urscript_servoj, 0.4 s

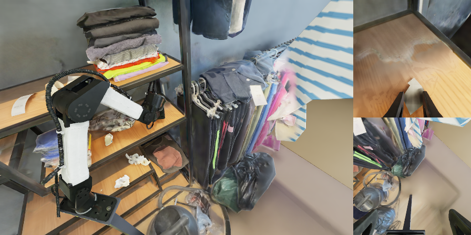R joints -12 77 99 -85 -6 -10, 274 -445 595, 46 0 -89, -1 -100 -1, 94. L joints -21 119 62 16 -28 -23, 492 296 313, 78 20 -59, 25 -97 0, 26. Camera -85 9 840, 70 21 -68, 21 -97 -9
servoj([-0.2170, 1.3525, 1.7256, -1.4786, -0.0992, -0.1806]) # right
rq_move(0) # right
servoj([-0.3626, 2.0818, 1.0754, 0.2801, -0.4912, -0.4008]) # left
rq_move(184) # left

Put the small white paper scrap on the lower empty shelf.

servoj([-0.4838, 2.0015, 0.9822, 0.2214, -0.6172, -0.5445]) # left
rq_move(191) # left
